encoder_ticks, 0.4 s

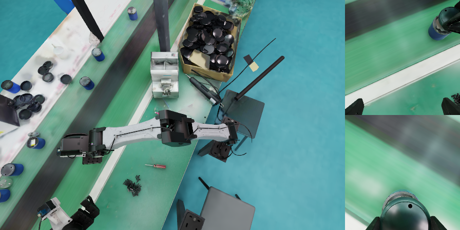R joints 33 142 128 -45 1 0, 509 98 68, 44 27 -86, 54 -84 0, 57. L joints 14 95 72 -38 21 31, 405 268 138, 53 -23 -82, -39 -92 1, 93. Camera 153 3 778, 15 -28 -95, -90 -43 -2
2425,3665,3500,1539,2055,2048,57,2207,3125,2865,1613,2285,2401,93

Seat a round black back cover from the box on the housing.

2429,3690,3520,1541,2062,2060,55,2207,3125,2865,1613,2285,2401,94
